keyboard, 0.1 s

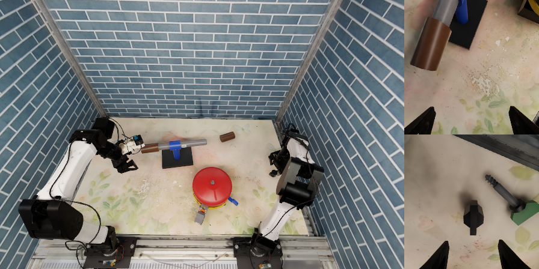R 389 825 442, 0 100 0, 35 0 -94, 58. L -296 695 409, 36 91 21, 51 -1 -86, 86. Camera 899, 1 78 63, 100 -2 0

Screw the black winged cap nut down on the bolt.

R> d1 f1 x1
